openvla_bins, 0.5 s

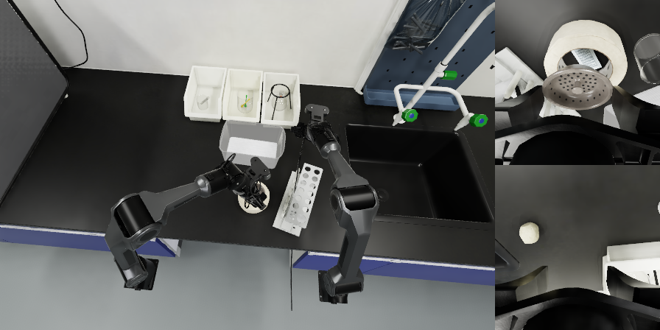R 245 -128 1022, 11 -11 99, -98 -20 8, 67. L 21 92 905, 37 26 89, -61 -66 44, 81. Camera 922, 2 -50 -87

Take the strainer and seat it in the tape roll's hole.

129 126 123 130 129 128 199 128 138 146 129 128 129 222
